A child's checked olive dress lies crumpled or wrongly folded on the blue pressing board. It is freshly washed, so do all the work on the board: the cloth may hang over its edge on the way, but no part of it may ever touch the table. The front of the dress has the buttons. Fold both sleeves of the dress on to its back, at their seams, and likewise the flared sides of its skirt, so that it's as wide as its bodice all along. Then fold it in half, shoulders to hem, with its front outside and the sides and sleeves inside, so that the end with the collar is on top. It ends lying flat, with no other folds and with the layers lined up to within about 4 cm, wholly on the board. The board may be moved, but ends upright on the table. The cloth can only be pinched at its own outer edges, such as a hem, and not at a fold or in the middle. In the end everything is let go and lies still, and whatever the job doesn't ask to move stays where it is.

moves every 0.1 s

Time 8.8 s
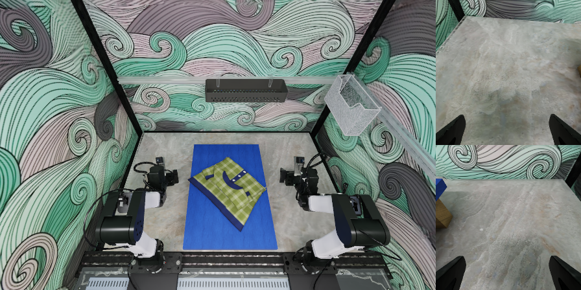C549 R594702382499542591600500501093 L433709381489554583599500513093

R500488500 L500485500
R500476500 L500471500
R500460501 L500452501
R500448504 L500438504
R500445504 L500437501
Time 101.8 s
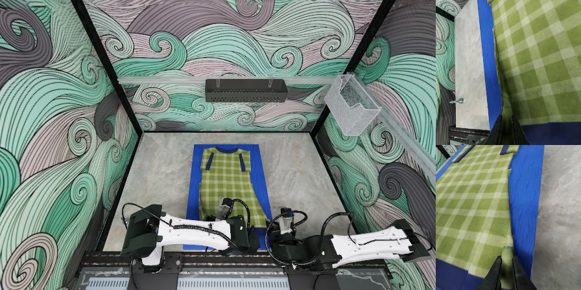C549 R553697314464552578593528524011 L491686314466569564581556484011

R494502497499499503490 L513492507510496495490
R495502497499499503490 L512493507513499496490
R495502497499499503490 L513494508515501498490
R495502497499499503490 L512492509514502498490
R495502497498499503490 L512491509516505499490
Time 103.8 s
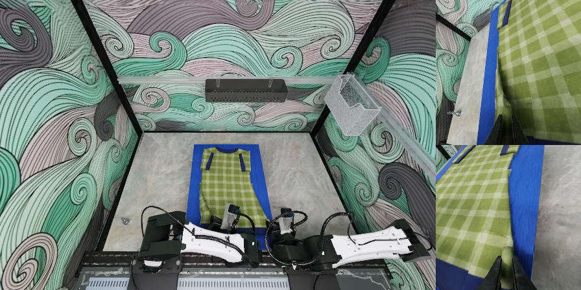C549 R553697314464551578593529524011 L495688316467550580581559496011

R495502497498499502490
R495502497498499502490
R495502497499499502490
R495502497499499502490
R495502497499499502490
R495502497499498502490
R495501497499498502490
R495501497499498502490
R495501497498498502490
R495501497498499502490
R495501497499498502490
R495501497499499502490
R495501497499498502490
R495501497499498502490 L500501499499500500540
R495501497499498502490 L500501499499500500540
R495501497498499502490 L500501499499500500534
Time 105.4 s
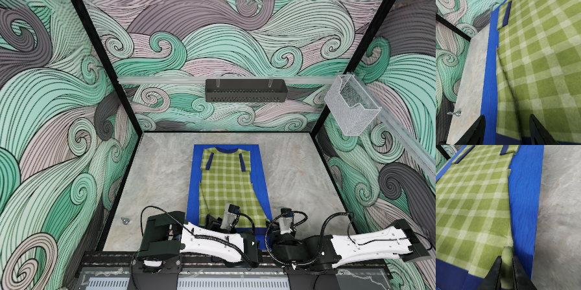C549 R553697314464551578593529523011 L495687316468550580581559496051

R495501497498499502490 L500501499500499500507
R495501497499498502490
R495501497499498502490
R495501497499498502490
R495501497498499502490
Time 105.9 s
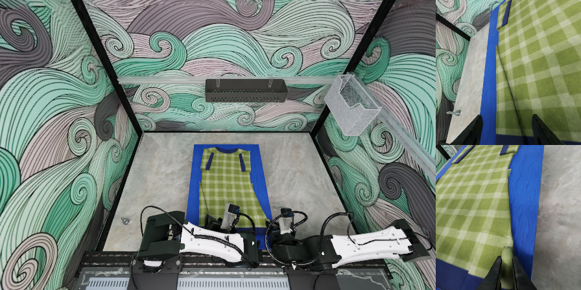C549 R553697314464551578593529523011 L495687315468551580581558496055

R495501497499499500490 L499493500496503495493
R495502497499498498490 L500484500491506490493
R495502497499498495490 L500481500487510486489
R495502497499498494490 L499484501486511484492
R496502497498498493490 L499495502485513486489
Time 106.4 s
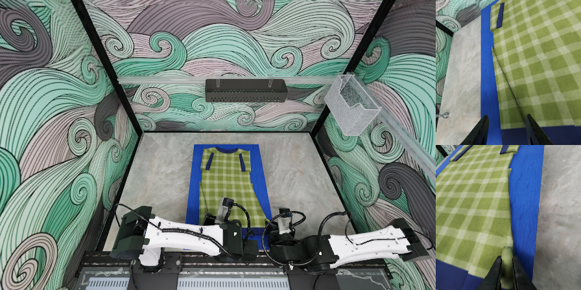C549 R552697314466552578594525523011 L494680315483564575590542484040

R497502497498499493490 L502503501485514487493
R498501497498498493490 L505507500485515486491
R498501497498498493490 L508507500485515485495
R498501497498498494490 L509508499485515484492
R497501497498498494490 L510508499485516483495
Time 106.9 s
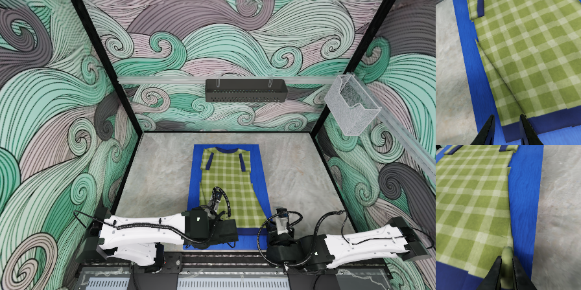C549 R552698314470554578595518524011 L491680316503577564592522469028

R497501496498498494490 L510508499485516482492
R497501496498498494490 L512507499486517481495
R497501496498498495490 L514506498486517480492
R497501497498499495490 L516506497486518479495
R497500497497499495490 L516505497486519479492
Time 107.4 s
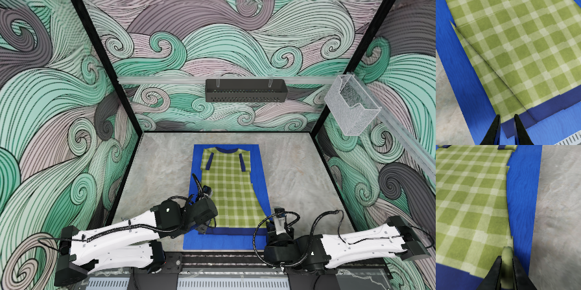C549 R553698314475556579597509524011 L487684317527586543590493456015

R496500497497499495490 L517504497487519478494
R496500496497499495490 L517502497488520477494
R496500496497498495490 L518502497489521476500
R497500496497498493490 L517503497489521475492
R497500496497499492490 L518504497490521474495
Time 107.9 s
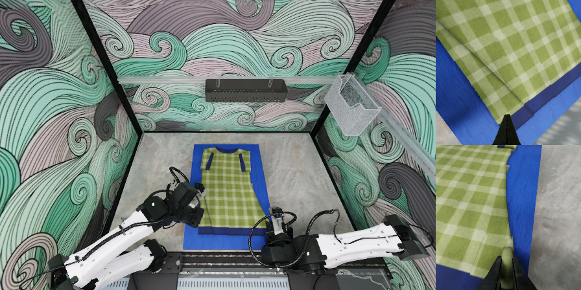C549 R553698314479557579597502524011 L485689317549585520581464453000

R498498496497499489490 L518510497495518478500
R498497496497499487490 L519515497500516483500
R499497496497499487490 L519518499504513488500
R497496496496499488490 L517518504506509490500
R494494496496499486490 L515509508507506491500
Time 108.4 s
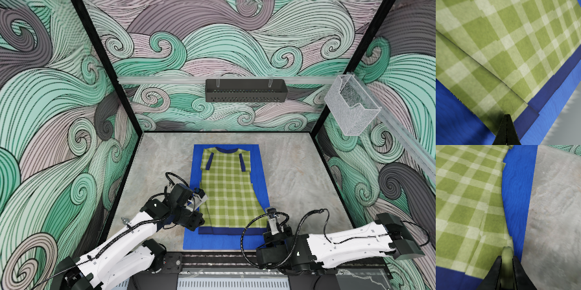C549 R555697314492560580596482523011 L487698314561579507570451448000

R492491496496499484490 L513501509508505492500
R488488496496499481490 L509501507506504495500
R487485497497500481490 L507502506505503496500
R484481497497500481490 L506502505504503497500
R480476499497501482490 L506502505504503497500
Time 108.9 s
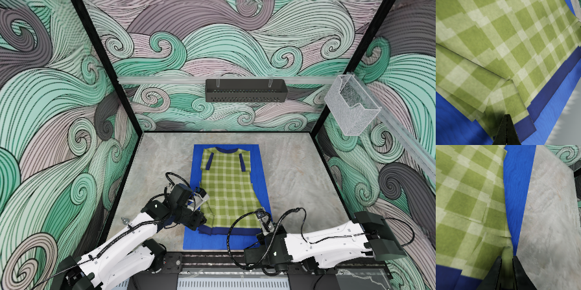C549 R554695312514564576585453524011 L489698315564577509567450445000

R475471501498501486490 L505501504503502497500
R471467503500502490490 L504500503503501498500
R470467504501502495490 L502500503
R469469505502503498490 L501500502
R469472506502505504490
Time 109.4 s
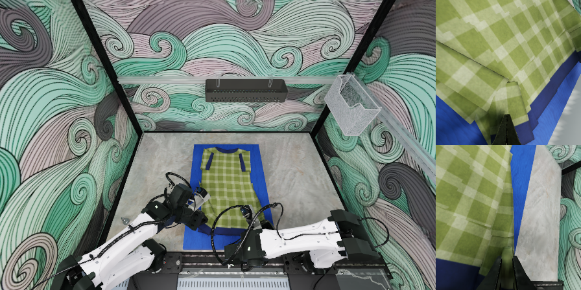C549 R546688311530566569576440524011 L490698316566575509565450443000

R467475506502506509490
R467479506505508514490
R466482506508508517490
R467487507515506518490
R467490507521504518490
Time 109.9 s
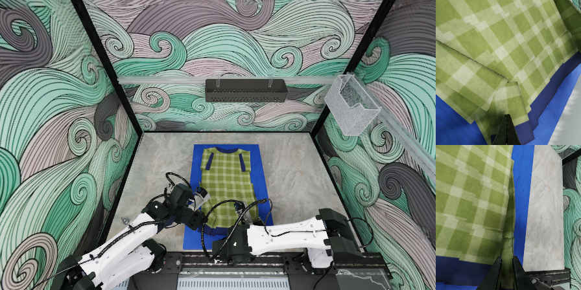C549 R539686311533567566582445514011 L490698316566575510565450443000

R472490508520501515490
R471490508520498513490
R472489510518497512490
R472490510518496511490
R474489509515496510490
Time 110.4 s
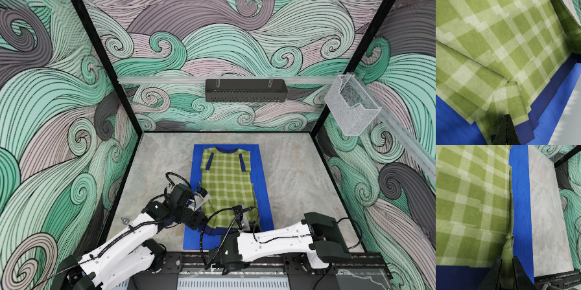C549 R537689311534560573584446505011 L490698316566575510565450443000

R475489508513495509490
R475490508511495507490
R474492508510495506490
R474492507510494506490
R476489507510494507490
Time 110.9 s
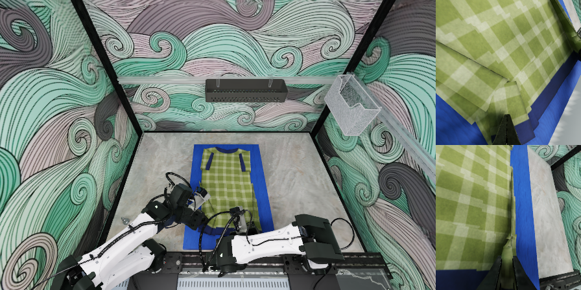C549 R536691311536557574582443503011 L490698316566575510565450443000

R477487507509494509490
R477486507509494509490
R477486507509494509490
R477486507509494509490
R480488507508495508490
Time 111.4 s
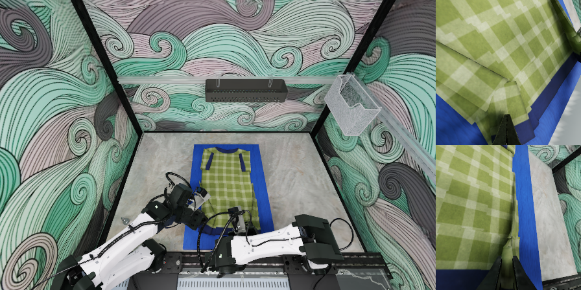C549 R533689311533556576584446503011 L490698316566575510565450443000

R486491506507496506490
R490495505505497504490
R493497503503498502490
R495499502
R498500501
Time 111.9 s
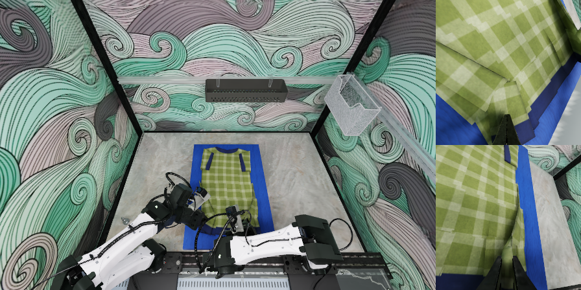C549 R530688313528553580586449503011 L490698316566575510565450443000

hold
hold
hold
hold
hold
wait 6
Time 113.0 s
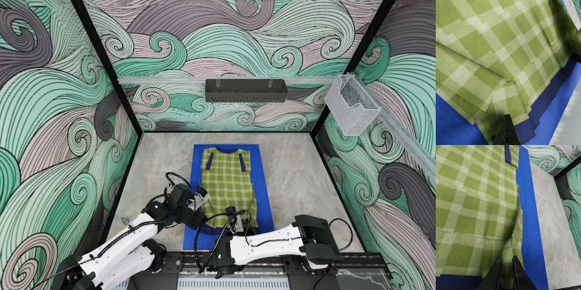C549 R529688313528553580586450503011 L490698316566575510566450443000

R501500499500500500540
R501500499500500500540
R501500499500500500534
R501500500500500500507
R502500499
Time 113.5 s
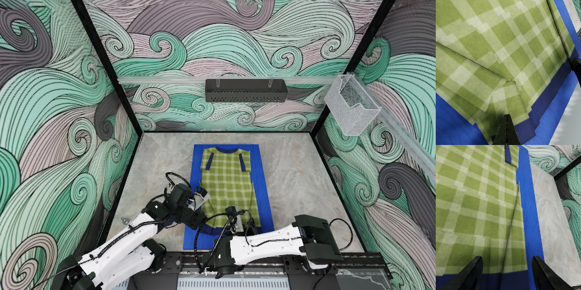C549 R529688313528553580586450503055 L490698316566575510566450443000

R501500499
hold
hold
R501495500502500506500 L500490499
R501489500505500512500 L500481499
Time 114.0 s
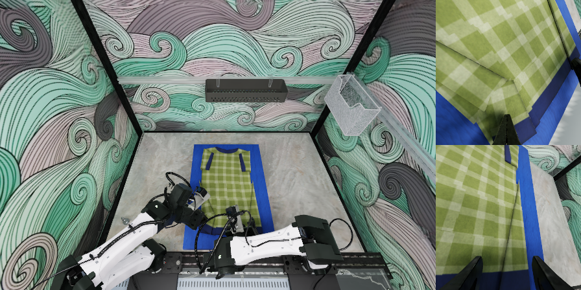C549 R530688313528553580587450503055 L490697316565576510566451444000

R500483500509500519500 L500471499
R497478501512500524500 L500465499
R496477508510496522500 L500465503502503499514
R496478515507492518500 L499467507504506500512
R495481522501487508495 L499478512506508500523
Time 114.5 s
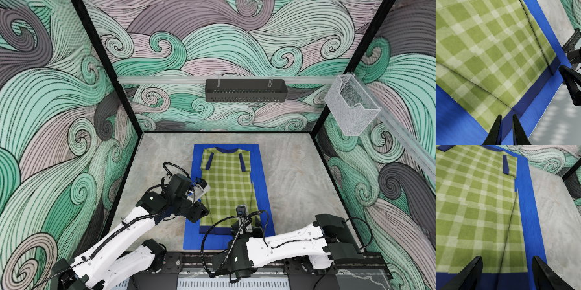C549 R532682313514552584595469504054 L490684320565575513566454441015

R493485525497484498495 L500487514508510500513
R491489533495481491495 L501494519509512500520
R491493537494478488500 L504493525511514499513
R490495542494478490500 L506491534512514498514
R488495544494477493500 L507490539513514496508
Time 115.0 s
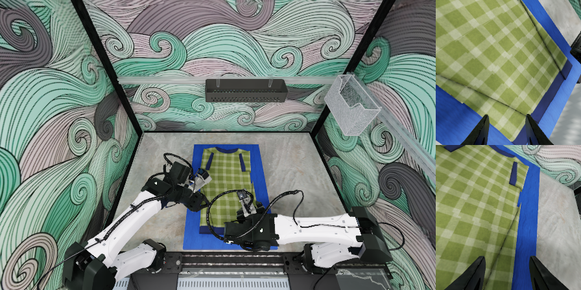C549 R535680327504558581589462523049 L489684331561578513563462432043

R484496542495478496500 L508489539513514495500
R482498542496479499500 L509489541513513495500
R480497543497479502500 L510488542513513495500
R481497545499480505500 L509488542513512495500
R481493547500481507500 L509489543513511495500
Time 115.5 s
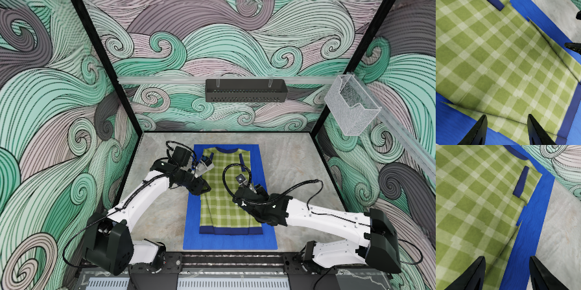C549 R537683343495566575581459541049 L490683348562577515556470423045

R479488548501481509500 L508490544512511495500
R478485548502481510500 L508490544511511495500
R479486549502481510500 L508490545511511495500
R478486550502481509500 L508490543511511495500
R478483551503481509500 L508491541510510495500
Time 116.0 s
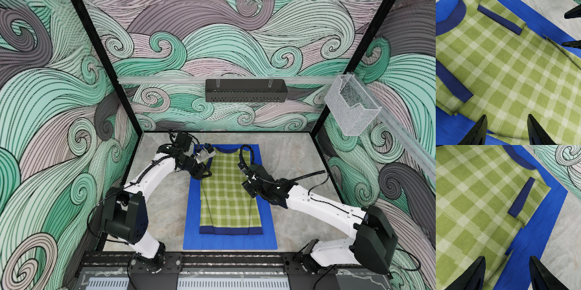C549 R538686359483571568576465555049 L491683366563576517549478415045

R477477553504481511500 L507492542510510495500
R478475555505481511500 L507492542509510495500
R480475554505482511500 L506493541509510495500
R481477554505482510500 L506494540508510496500
R482478554505481510500 L505496538508510496500
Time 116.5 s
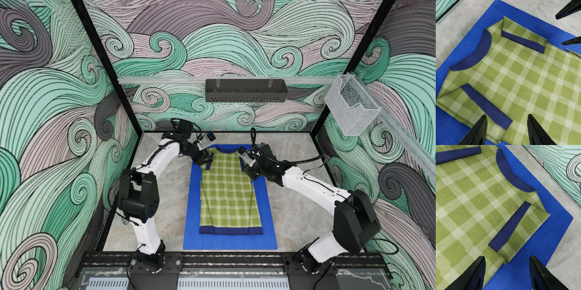C549 R537685377469573561569473567049 L492682386565573521542489410045

R484479553505481510500 L506496537507510496500
R486481553505480510500 L505499536507511497500
R487484551504479509500 L505501536508512497500
R488486547503479509500 L504502533508512497500
R488487532504483507500 L503502518504509496500
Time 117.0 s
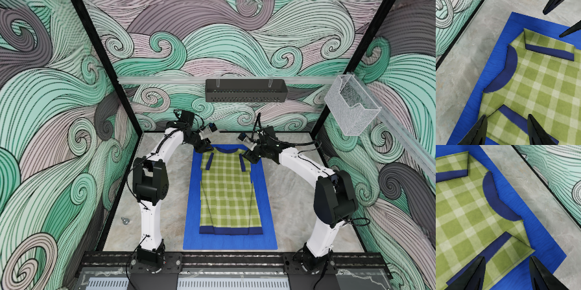C549 R537684396454572553558479578049 L493682403566571523533500406045

R489490524503483507500 L503503513505509496500
R490492521502482507500 L504504511505510496500
R491492526502482508500 L504504515507510496500
R495494525502485508500 L504505514506509496500
R496495519502486507500 L503506509504508497500
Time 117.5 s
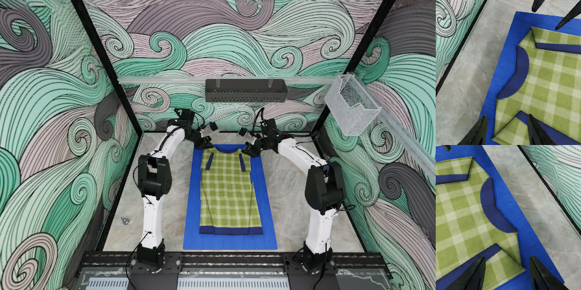C549 R536686403444571542546485587049 L494685409567570523526507404045

R493494515503487507500 L503503508504508496500
R493492515504488506500 L503501507504507496500
R494493515504489506500 L503502505503507496500
R496493516503489506500 L502503505503507496500
R497494516503490506500 L503504505503507496500
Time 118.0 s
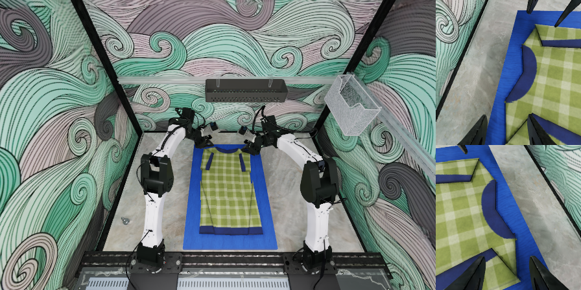C549 R535687406438570535538487592049 L494685413568570524521513403045

R497494513503492506500 L503503503501506495500
R497493509503494505500 L502502500500505495500
R496492508504495505500 L503500499499504495500
R496490510505496505500 L502500498499503495500
R496491510505496505500 L503500498499503495500
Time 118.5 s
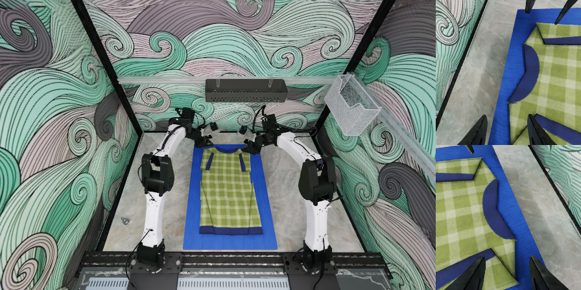C549 R535687407436570531534489593049 L494686414568569524518515403045

R497491511505497505500 L503500497499503495500
R498492510505498504500 L502501498499502496500
R499494507504499503500 L502502498499502497500
R498495505503499502500 L501503499
R498497503 L501504499
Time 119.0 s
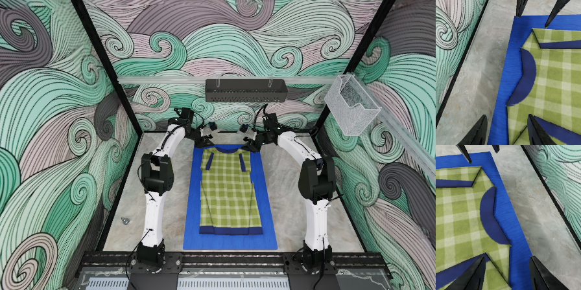C549 R534685409432566532532487594049 L495686414572566521516514402045

R499499502 L500503500
hold
hold
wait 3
R500510501500500499494 L499509502
R500519502500500499494 L498518503
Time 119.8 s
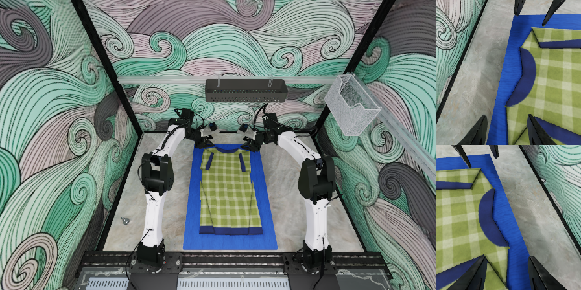C549 R534685410432565533532486594045 L495687414572566521516513402045

R500519502 L498517502
R501524499 L499516503
R501524498 L500513504
R501524498 L500512503
R501522498 L500511503
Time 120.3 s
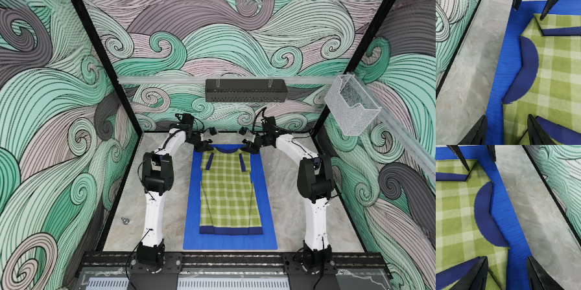C549 R534691411432565533532486594043 L494695413572567520516512402045

R501518498 L500508503
R501516498 L501506503
R501516498 L500507503
R501518497 L500508502
R501519496 L500508502
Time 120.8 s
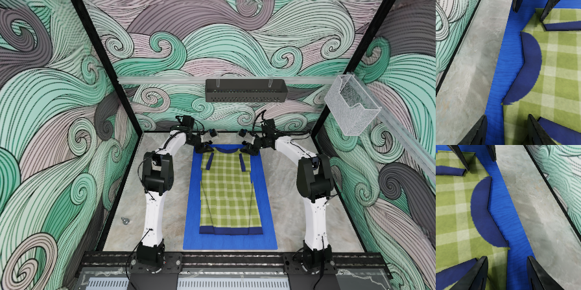C549 R534695411432565534532485594043 L495697414572566521516514402045

R501517496 L500509501
R501513496498501499460 L499508500499499501460
R501511496498501499460 L498508499498499502460
R501511496497501499479 L498507499498499502476
R501510496497501499490 L498505500499499502490
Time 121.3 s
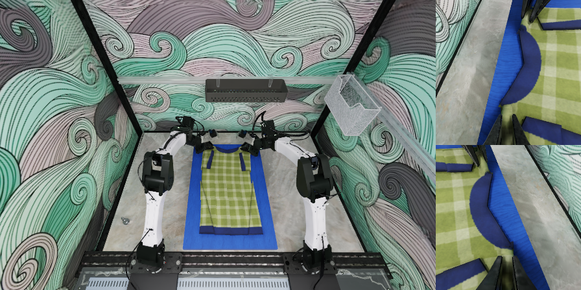C549 R534696411432565534532485594012 L495698414573565521516514402012

R501510496497500499490 L498505500499499502490
R501509496498500499490 L498505500499499502490
R501507496 L498505500
R501505497 L498505500
R502505497 L498505500
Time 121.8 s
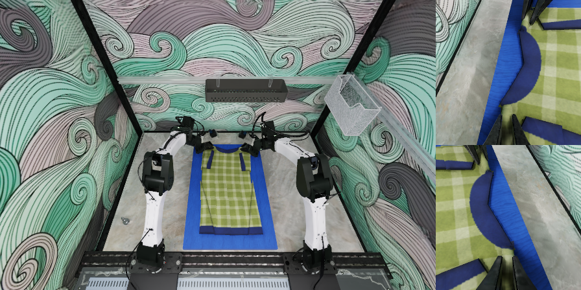C549 R534697411431564533532485594012 L495698414573565521516514402011

R502505497 L498505500
R502505497 L498504500
R502505497 L498504500
R503505497 L499504499
R503505497498501498490 L499503499
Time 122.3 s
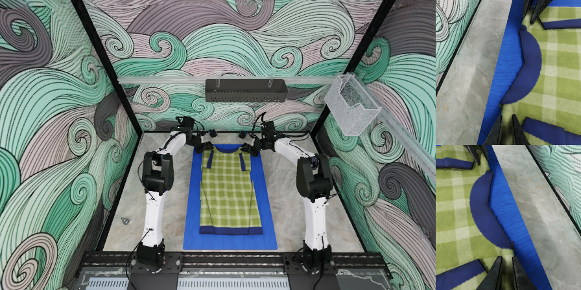C549 R533697411431564534532485594012 L495698414573565521516514402011

R502505497498501498490 L499503499
R502504497 L499503499
R502504498 L499503499
R503503498 L500503499
R502503498 L500503499
R502504498 L499503499
R502503498 L500502499
R502503498 L500502499
R502503498 L500502499
R502503498 L500502499
R502503498 L500502499
